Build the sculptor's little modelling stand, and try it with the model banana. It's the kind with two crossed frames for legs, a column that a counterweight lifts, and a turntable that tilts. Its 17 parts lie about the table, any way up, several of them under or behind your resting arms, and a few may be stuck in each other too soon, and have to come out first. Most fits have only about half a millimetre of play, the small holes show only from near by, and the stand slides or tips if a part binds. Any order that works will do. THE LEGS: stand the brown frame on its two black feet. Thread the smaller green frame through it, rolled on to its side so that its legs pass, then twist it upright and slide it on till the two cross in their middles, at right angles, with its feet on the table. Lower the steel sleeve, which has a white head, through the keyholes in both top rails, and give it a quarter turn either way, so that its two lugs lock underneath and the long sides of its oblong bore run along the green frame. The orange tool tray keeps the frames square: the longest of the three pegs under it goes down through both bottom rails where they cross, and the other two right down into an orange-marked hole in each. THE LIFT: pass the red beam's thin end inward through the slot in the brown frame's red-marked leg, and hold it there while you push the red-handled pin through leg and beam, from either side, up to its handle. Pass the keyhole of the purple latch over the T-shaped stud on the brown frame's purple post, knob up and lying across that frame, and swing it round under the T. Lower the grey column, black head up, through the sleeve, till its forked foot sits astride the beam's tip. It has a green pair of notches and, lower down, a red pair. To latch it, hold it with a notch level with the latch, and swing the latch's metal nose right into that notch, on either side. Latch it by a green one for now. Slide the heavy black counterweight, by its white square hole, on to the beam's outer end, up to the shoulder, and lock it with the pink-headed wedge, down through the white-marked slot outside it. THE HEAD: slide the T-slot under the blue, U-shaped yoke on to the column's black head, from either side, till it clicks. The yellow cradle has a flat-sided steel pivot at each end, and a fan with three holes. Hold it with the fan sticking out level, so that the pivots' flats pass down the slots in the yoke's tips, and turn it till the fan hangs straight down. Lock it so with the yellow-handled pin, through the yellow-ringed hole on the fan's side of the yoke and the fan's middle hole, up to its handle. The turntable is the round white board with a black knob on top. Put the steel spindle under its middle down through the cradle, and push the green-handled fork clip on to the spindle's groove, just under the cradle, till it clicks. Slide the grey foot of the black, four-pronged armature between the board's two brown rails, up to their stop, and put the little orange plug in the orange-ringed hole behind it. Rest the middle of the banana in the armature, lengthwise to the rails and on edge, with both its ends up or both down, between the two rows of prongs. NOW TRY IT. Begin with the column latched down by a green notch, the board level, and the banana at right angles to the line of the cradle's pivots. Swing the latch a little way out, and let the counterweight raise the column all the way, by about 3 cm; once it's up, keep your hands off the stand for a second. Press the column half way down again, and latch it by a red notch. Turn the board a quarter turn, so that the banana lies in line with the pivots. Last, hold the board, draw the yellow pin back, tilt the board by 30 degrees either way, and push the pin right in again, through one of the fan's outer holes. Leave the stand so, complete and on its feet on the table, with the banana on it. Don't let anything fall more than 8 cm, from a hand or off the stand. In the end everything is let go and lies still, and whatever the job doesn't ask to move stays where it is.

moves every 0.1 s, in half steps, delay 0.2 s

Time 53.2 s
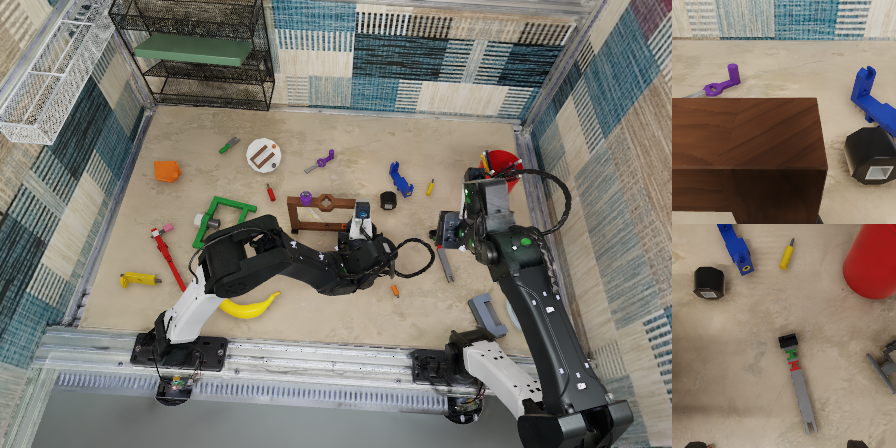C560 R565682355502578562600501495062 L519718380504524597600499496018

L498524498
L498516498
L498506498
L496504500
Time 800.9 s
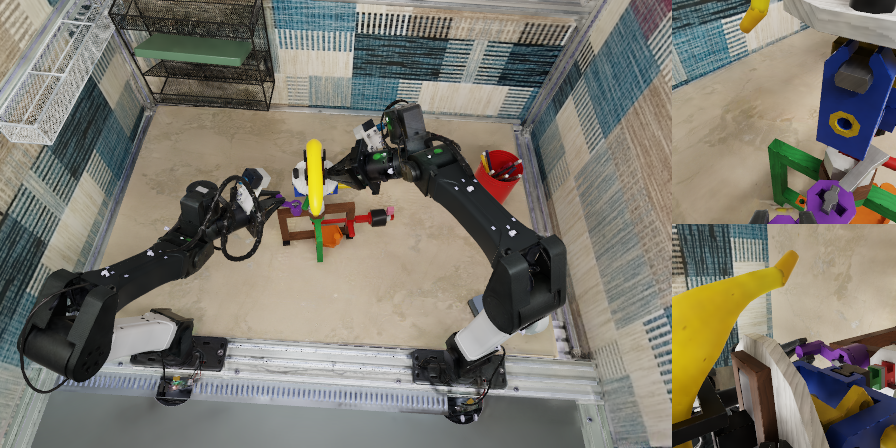C560 R499670376414548517548588493001 L474693376576525560562500421013

R500504498 L498500504
R500506498 L498500504
R500506498 L498500504
R500504498 L498500504
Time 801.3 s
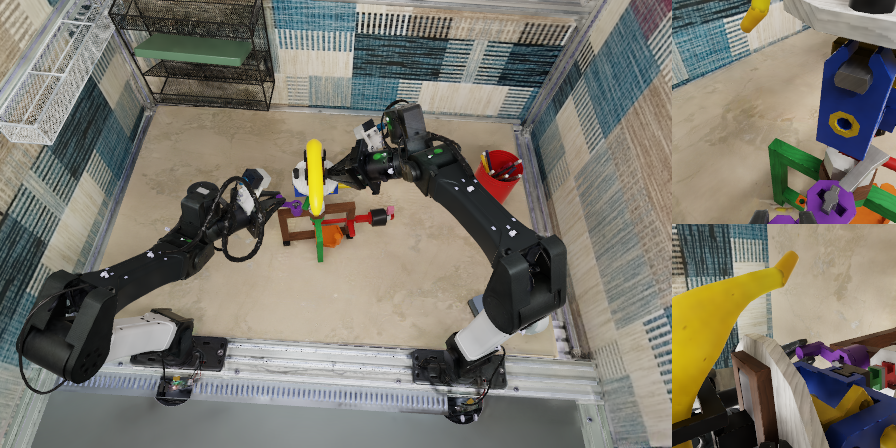C560 R499670376414548518548588493001 L474693376575525561563500422013

R500504498 L498500504
R500504498 L496500504
R500504498 L496500504
R500504498 L498500504
R500504498 L498500504
L498500504
L498500504
L498500504
L496500504
L498500504
L498500504
L496500504
R498502500 L498500504
R498504500 L498500504
R498504500 L498500504
R498504500 L498500504
R500506500 L498500502
R500506500 L498500502
R500506500 L498500502
R500506500
R500506500
R500506500
R500506500
R500506500
R500506500
R500506500
R500506500
R500506500
R500506500
R500506500
R500506500
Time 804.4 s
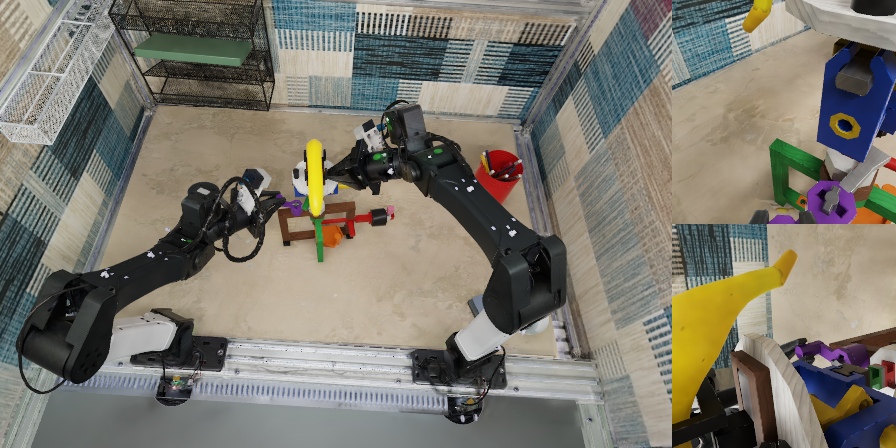C560 R499670376414548517548588493001 L474693376575525561563500423013

R500506500
R500506500
R500506500 L498500502
R500506500 L496500502500502498490
R500506500
R500506500 L498500500500506498490
R500506500 L498500500500508500490
R500504500 L498500500500508500490
L500500498500508500490
L500500498500508500490
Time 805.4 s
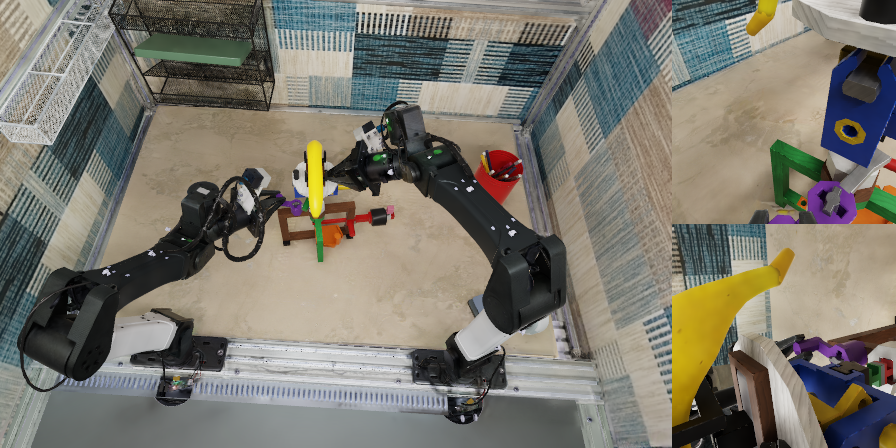C560 R499671376414548517548588493001 L474693376575524561563500422013

L500500496498506500490
L500500496498506500490
hold
hold
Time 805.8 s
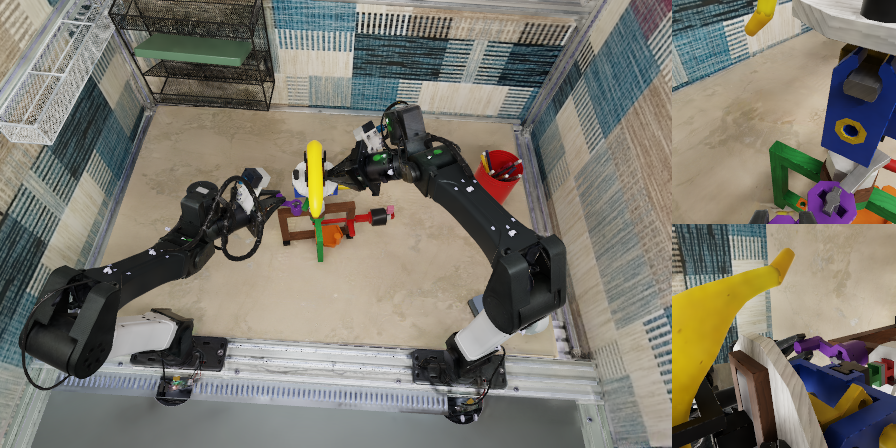C560 R499670376414548517548588493001 L474693376576524560562500422013

hold
R498496504
R496472506510498505500
R494458506515498509500
